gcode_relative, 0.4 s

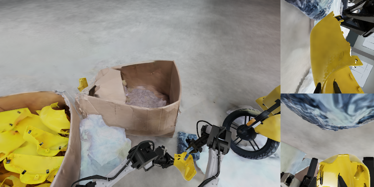R 340 -334 139, -30 57 -77, -72 -66 -22, 26. L 247 -214 167, 6 -93 -36, 31 -32 90, 14. Camera -41 24 1194, 67 4 -74, 6 -100 0

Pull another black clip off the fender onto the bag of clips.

T1 G91 G1 X-0.3 Y-0.2 Z-0.7 A-0.1 B-0.1 C0.0 S26.0
T2 G91 G1 X0.0 Y0.0 Z0.0 A0.0 B0.0 C0.0 S0.0
